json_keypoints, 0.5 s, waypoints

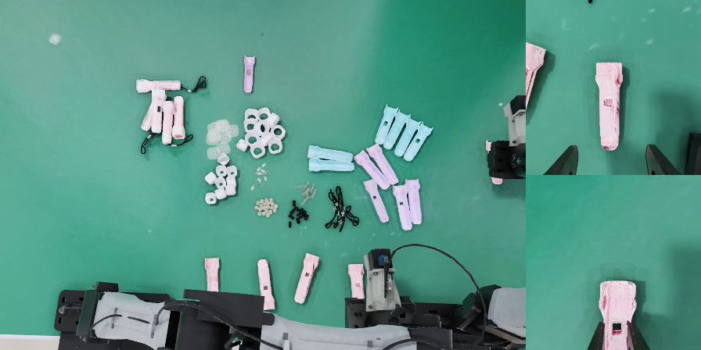R 314 -406 24, 38 0 -92, 1 -100 1, 18. L 26 -133 57, 34 4 -94, 7 -100 -2, 55. Camera 17 39 819, 30 2 -95, 3 -100 -1
{"right": {"points": [268.9, -405.5, 135.1, 314.3, -386.7, 24.0, 314.7, -424.9, 24.2]}, "left": {"points": [-14.4, -138.2, 170.2, 29.0, -170.9, 56.8, 23.8, -96.1, 58.1]}}

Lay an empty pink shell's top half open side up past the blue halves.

{"right": {"points": [267.7, -405.0, 133.7, 313.4, -367.1, 22.7, 314.2, -442.8, 23.0]}, "left": {"points": [-7.1, -137.3, 168.7, 36.2, -169.9, 55.3, 31.1, -94.9, 56.6]}}
